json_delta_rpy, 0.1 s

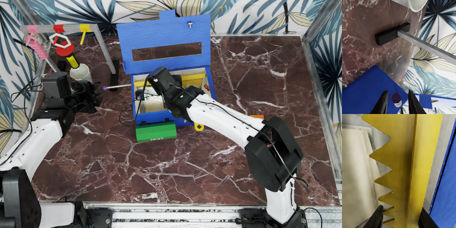R 431 16 129, 71 8 -70, 69 9 72, 49. L 411 254 146, 72 -35 -60, 66 7 75, 31. Camera 3 1 867, 40 2 -92, 0 -100 -2

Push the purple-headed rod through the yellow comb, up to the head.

{"right": {"grip": 0.07}, "left": {"position": {"x": 0.0, "y": -1.5, "z": 0.1}, "grip": 0.34}}
